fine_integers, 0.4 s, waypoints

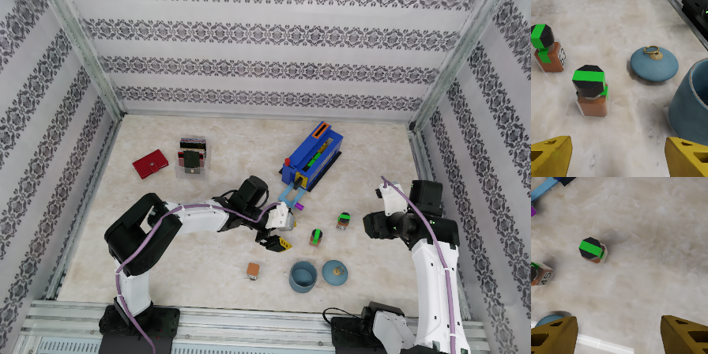R 246 -314 183, 49 13 -86, 27 -96 1, 50. L 237 -87 83, -16 -85 -51, -98 19 1, 58. Camera -121 -27 954, 53 2 -85, 5 -100 1
24619,-31441,18275,-29419,-3999,-8070,5030,23712,-8743,8265,14147,-16995,8008,5794

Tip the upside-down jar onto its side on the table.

24626,-31427,18285,-29416,-4001,-8074,5002,17425,2446,9854,13621,-15862,8975,6458
